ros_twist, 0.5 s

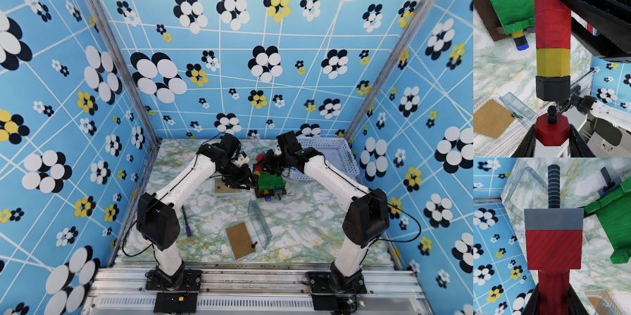R 397 -26 207, 33 62 -72, -33 -63 -70, 26. L 287 16 230, -8 -69 -72, -9 -71 69, 29. Camera -124 65 896, 64 1 -77, 1 -100 0

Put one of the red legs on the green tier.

right_twist: {linear: {x: 0.000, y: 0.000, z: 0.000}, angular: {x: 0.00, y: 0.00, z: 0.00}}
right_gripper: {position: 0.000}
left_twist: {linear: {x: 0.016, y: -0.007, z: 0.000}, angular: {x: 0.00, y: 0.01, z: 0.00}}
left_gripper: {position: 0.000}
